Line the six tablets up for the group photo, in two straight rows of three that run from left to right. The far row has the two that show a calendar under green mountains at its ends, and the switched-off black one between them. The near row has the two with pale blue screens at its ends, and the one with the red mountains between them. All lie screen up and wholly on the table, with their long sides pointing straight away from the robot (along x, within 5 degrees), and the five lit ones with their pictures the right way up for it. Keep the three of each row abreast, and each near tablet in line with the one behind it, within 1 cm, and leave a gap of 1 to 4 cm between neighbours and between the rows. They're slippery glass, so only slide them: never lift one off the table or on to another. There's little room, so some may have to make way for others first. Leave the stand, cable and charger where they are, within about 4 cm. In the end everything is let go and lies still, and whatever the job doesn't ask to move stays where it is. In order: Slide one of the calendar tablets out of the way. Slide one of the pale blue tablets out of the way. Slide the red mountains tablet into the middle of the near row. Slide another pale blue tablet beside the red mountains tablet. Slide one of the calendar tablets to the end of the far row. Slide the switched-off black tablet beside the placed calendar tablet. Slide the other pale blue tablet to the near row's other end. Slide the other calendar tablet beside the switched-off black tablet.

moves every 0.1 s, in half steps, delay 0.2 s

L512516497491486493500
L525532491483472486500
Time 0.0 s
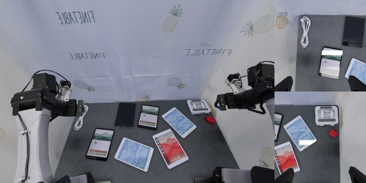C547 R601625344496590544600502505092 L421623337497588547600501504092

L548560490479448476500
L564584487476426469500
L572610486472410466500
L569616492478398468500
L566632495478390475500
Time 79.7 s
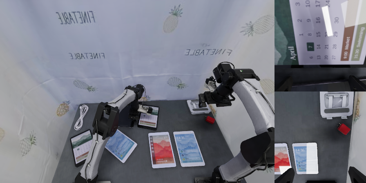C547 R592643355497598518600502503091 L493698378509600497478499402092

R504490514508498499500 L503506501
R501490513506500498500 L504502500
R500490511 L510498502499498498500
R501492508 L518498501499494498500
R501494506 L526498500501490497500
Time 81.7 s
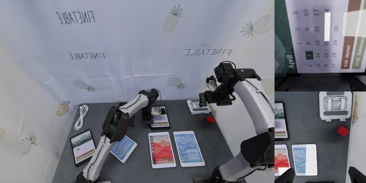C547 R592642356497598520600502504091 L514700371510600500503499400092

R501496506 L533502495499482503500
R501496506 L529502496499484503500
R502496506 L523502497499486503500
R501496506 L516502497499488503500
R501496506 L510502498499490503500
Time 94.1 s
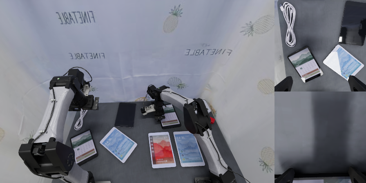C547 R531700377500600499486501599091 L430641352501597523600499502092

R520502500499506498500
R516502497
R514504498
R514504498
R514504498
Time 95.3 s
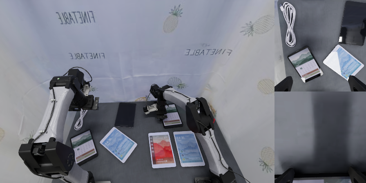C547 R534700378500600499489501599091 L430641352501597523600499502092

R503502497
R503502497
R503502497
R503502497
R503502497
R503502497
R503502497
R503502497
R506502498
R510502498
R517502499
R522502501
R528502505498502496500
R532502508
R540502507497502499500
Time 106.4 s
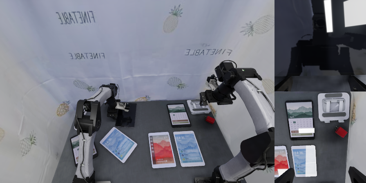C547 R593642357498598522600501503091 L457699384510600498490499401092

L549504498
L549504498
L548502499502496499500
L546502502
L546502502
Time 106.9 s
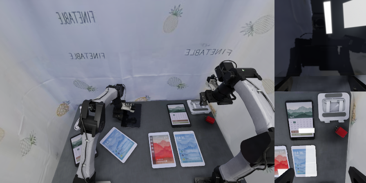C547 R593642357498598522600501503091 L466700382510600497491498400092

L545502498500496500500
L544502496
L544504496500494500500
L541504495
L540504498
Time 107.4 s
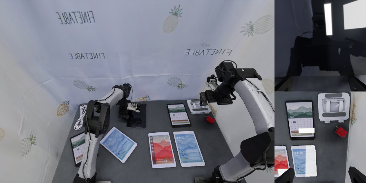C547 R593642357498598522600501503091 L476700382510600498492499400092

L539504499
L539504499
L532504497
L527504497
L519504498
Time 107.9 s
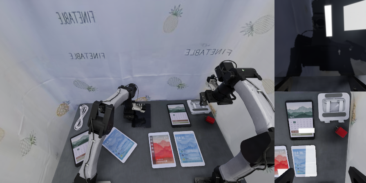C547 R593641357498598522600501504091 L484700381510600498493499400092

L513504499
L507504501
L504504500
L504504500
L504504500
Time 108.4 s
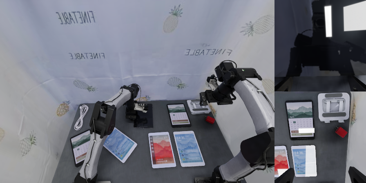C547 R593641357498598522600501504091 L486700381510600498494498400092

L504504500
L504504500
L504504500
L503504501
L503504501
L503504501
L503504501
L503504501
L503504501
L505504502
L509504500
L518504501502498499500
L524504500
L531504502
L536504502
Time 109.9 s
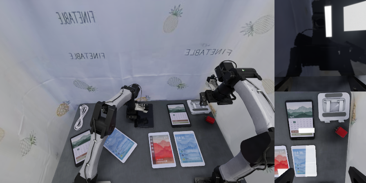C547 R593642357498598522600501504091 L487700381509600498494499400092

L538504501499496498500
L539504499
L538506497499494498500
L535506496497494499500
L535506496497494499500
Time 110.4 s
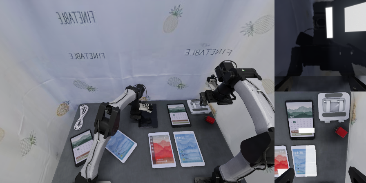C547 R593642357498598522600501504091 L495700381509600499494500400092

L533506496497494499500
L533506495497494499500
L532506493497494499500
L527506493498494501500
L524506494496494502500
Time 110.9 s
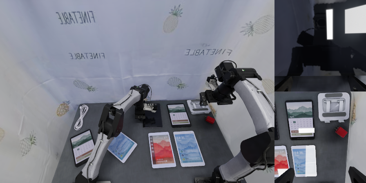C547 R593642357498598522600501504091 L502699381510599500496501400092

L515506495
L507506497
L500508496
L498506496
L497506497
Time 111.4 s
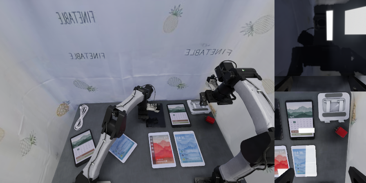C547 R593642357498598522600501504091 L507699380510599500497500400092

L496506495
L498506496
L498506496
L498506496
L497506497
L498506494
L497506497
L497506497
L498506496
L498506496
L503506497498502501500
L507506497498504501500
L512506497498508501500
L516506497500510500500
L514506496500508500500
L510506498498508501500
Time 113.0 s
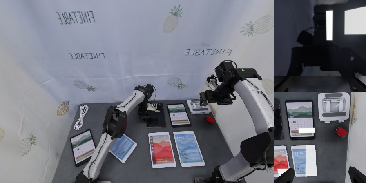C547 R593642357498598522600501504091 L508699380510599500497500400092

L506506498498506501500
L501506497
L486492497
L475478498
L471454499502504499500
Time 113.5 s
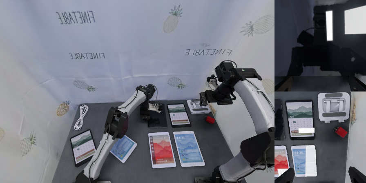C547 R593642357498598522600501504091 L510699380510599500495500400092

L470430502
L455420487504496498500
L443412475508488499500
L409424441508474499500
L394426437517462495500
L383436435522452495500
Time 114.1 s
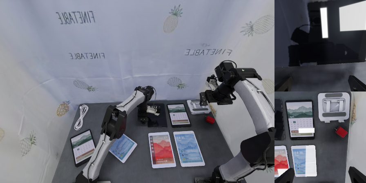C547 R593642357498598522600501504091 L504698372506600492495493400092

L383448442524448496500
L386458443525446498500
L383466435522444501500
L378468431522440501500
L377470427521438504500
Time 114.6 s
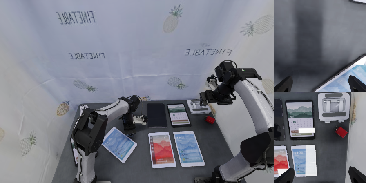C547 R593642357498598522600501504091 L481693347505600492520491403092

L372474416517434508500
L369480404511430510500
L375494413513428510500
L382508420515426509500
L412512447515442509500
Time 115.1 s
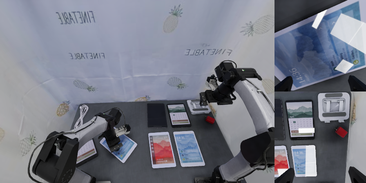C547 R593642357498598522600501504091 L457692324505600495556493417092

L436512473515456509500
L467516504512474508500
L481524517510484509500
L488522523509490507500
L491520524509494507500
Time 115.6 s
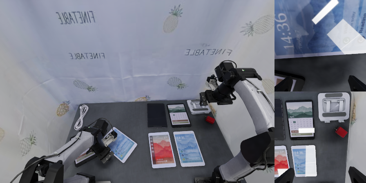C547 R593642357498598522600501504091 L446695312504600497577495436092

L491512524509496507500
L492508521509496507500
L491504519509498507500
L489498520509498505500
L490498522509498505500
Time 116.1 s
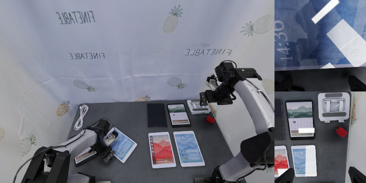C547 R593642357498598522600501504091 L446700314503600495579495438092

L488500523509498505500
L488500523511498504500
L488500523511498506500
L486500523511498506500
L487500525511498506500
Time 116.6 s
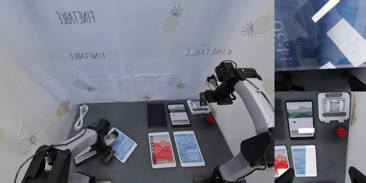C547 R593642357498598522600501504091 L446699314502600494579495438092

L486500523511498504500
L486500523511498504500
L486500523513498505500
L488500523513500505500
L488500523513500505500
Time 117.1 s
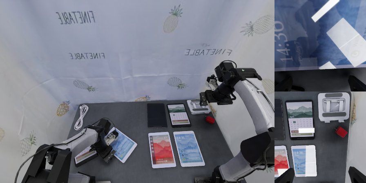C547 R593642357498598522600501504091 L446699314502600493579494439092

L486500523513498505500
L486500523513498505500
L486500523512498503500
L486500523512498503500
L486500523513500505500
L488500523513500505500
L488500523513500505500
L486500523513498505500
L492502517508500503500
L495502509504500500500
L495502509
L495502509
L496502511
L496502511
L496502511
L496502511507500501500
L496502511505500502500
L496502511507500501500
L496502511506500499500
L496502511506500499500
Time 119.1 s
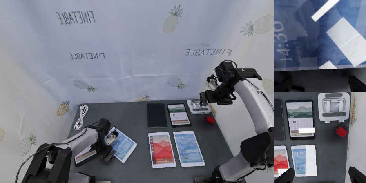C547 R593642357498598522600501504091 L446699314501600493579495439092

L496502511506500499500
L496502511506500499500
L494502511507500501500
L493502514509500500500
L492500517509500500500
L490500517510500502500
L490500517512500502500
L489500520512500502500
L488500523512500503500
L488500523514500503500
L488500523514500503500
L488500523514500503500
L488500523514500503500
L488500523514500503500
L488500523514500503500
L488500523514500503500
L488500523514500503500
L488500523514500503500
L488500523514500503500
L488500523514500503500
L488500523514500503500
L488500523514500503500
L488500523514500503500
L494500522512500502500
L500500520507498501500
L505500526507504501500
L507500532506510499500
L512500543508518499500
L519500553511524495500
L524500566514528492500
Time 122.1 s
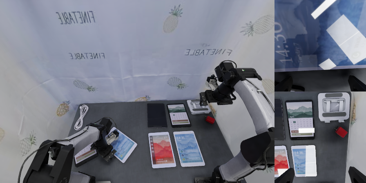C547 R593642357498598522600501504091 L446699314499599489579494439092

L526500576517532488500
L531500580520534487500
L500500500500500500500
L500500500500500500500
L494502485
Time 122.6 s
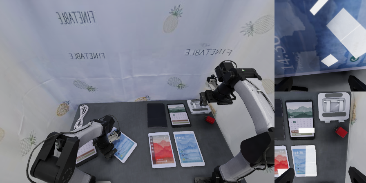C547 R593642357498598522600501504091 L447699316496599484574492434092

L494502487
L494478487
L494456487
L494440487
L492430491
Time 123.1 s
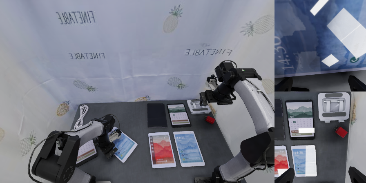C547 R593642357498598522600501504091 L448699317496599484574493434092

L491444493
L489462490
L488474488
L490476491
L491476495
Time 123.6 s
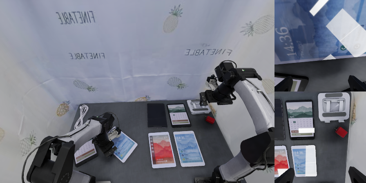C547 R593642357498598522600501504091 L448693316497599484574492434092

L492476497
L490476498
L490476498
L493480499
L493484499
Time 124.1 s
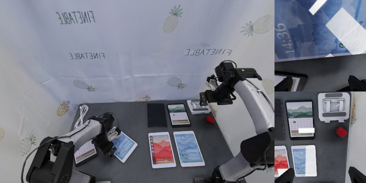C547 R593642357498598522600501504091 L448692315497599484574491434092

L491486500
L492486501
L492486501
L494486501
L494486501
L492486501
L492486501
L492486501
L494486501
L495484504
L498486512501500502500
L499488513
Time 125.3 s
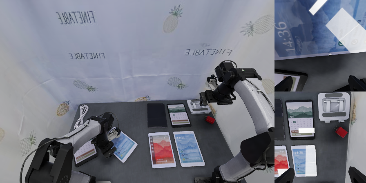C547 R593642357498598522600501504091 L448691315497599484574492434092

L498492510
L495498498495500504500
L493500494495500504500
L494500496
L494500496
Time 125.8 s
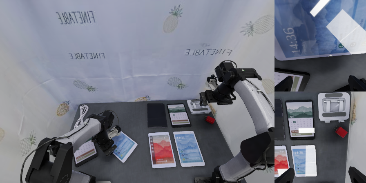C547 R593642357498598522600501504091 L449690317497599485574492434092

L495500498
L495500498
L495500498
L495500498
L495500498
L495500498
L495500498
L496498500
L496498500
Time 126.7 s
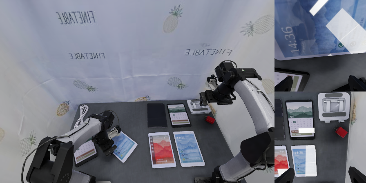C547 R593642357498598522600501504091 L448690317497599484574492434092

L496500500
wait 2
L488500498507498501500
L481500495515498500500
L470510496525494498500
L463522501534492494500
L468526503534492494500
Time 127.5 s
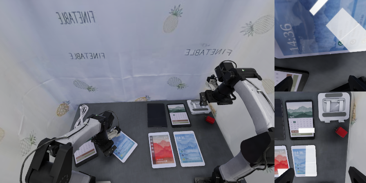C547 R593642357498598522600501504091 L448690316497599485575492434092

L477522501530496494500
L495526513521500498500
L505534522513498499500
L511536530510498498500
L511534530510498498500
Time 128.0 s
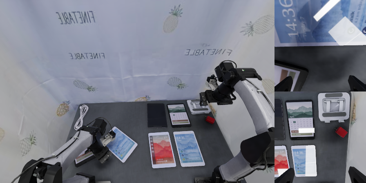C547 R593642357498598522600501504091 L443693311500600495578497437092

L513526529512498497500
L512520528512498497500
L510516524510498498500
L508514523508498499500
L508512523508498499500
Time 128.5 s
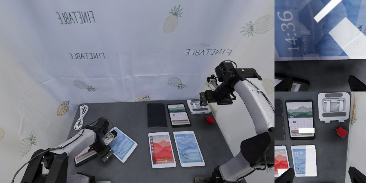C547 R593642357498598522600501504091 L444697314500600496577498437092

L506510524510498498500
L507506525510498498500
L506504528510498498500
L505504526510498498500
L506500528512498497500
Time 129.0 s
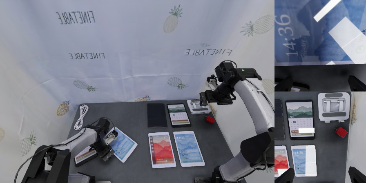C547 R593642357498598522600501504091 L445699315499600495577497437092

L506498528514498498500
L506498528513498499500
L506498528512498497500
L506498528512498497500
L505500526512498497500
L504500524512498497500
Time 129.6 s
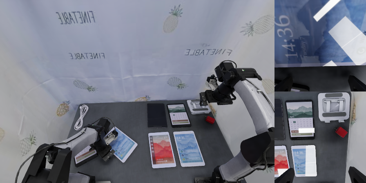C547 R593642357498598522600501504091 L445699315499600494578497437092

L504500524512500497500
L504500524512500497500
L504500524512500497500
L504500524512498497500
L504500524512498497500
L504500520510500498500
L504500518508500499500
L503500516508500499500
L503500516508498499500
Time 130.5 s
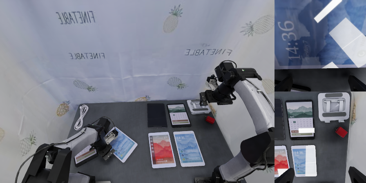C547 R593642357498598522600501504091 L445699316500600496577498437092

L503500516508498499500
L502500514508498499500
L502500514508498499500
L502500514506498499500
L502500514506498499500
L502500514506498499500
L502500514506498499500
L502500514508498499500
L501500513506500499500
L502500510
L501500506
L501500506
L501500506
